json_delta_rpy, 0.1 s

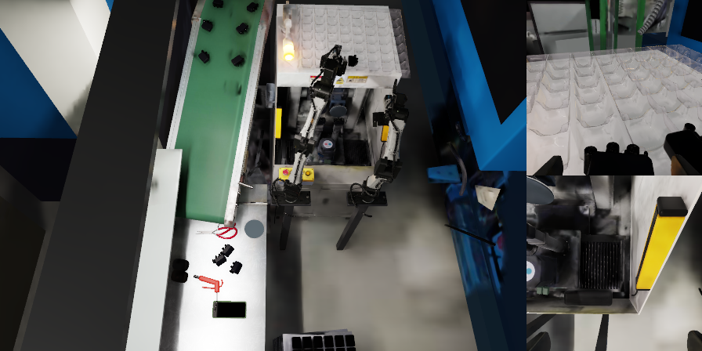R 279 -247 321, 48 -1 -88, 1 -100 2, 94. L 485 8 543, 94 -32 -10, -32 -95 1, 74. Camera -903 368 1954, 47 -1 -88, 0 -100 1

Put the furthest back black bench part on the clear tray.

{"left": {"position": {"x": -18.3, "y": 23.7, "z": -1.0}, "rotation": {"roll": 0.3, "pitch": 1.5, "yaw": 2.3}, "grip": 0.78}}
